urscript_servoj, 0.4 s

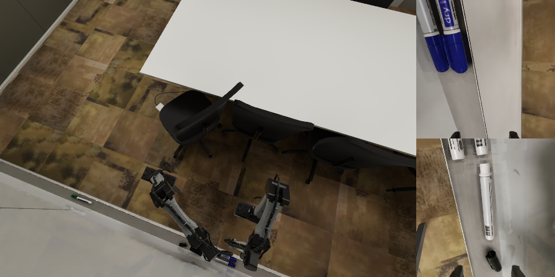R joints 61 121 102 -59 16 -24, 261 67 104, 33 5 -94, 94 -12 32, 38. L joints -1 58 29 -37 -2 97, 221 313 66, 41 3 -91, -91 12 -40, 37. Camera 92 55 1305, -33 -12 -94, -34 94 0
servoj([1.0637, 2.1124, 1.7803, -1.0304, 0.2739, -0.4258]) # right
rq_move(151) # right
servoj([-0.0098, 1.0089, 0.4990, -0.6402, -0.0298, 1.6849]) # left
rq_move(153) # left

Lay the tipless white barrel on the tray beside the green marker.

servoj([1.0960, 2.2411, 1.8432, -0.9840, 0.3926, -0.4891]) # right
rq_move(152) # right
servoj([0.0997, 0.9346, 0.4455, -0.6678, 0.0374, 1.8990]) # left
rq_move(152) # left
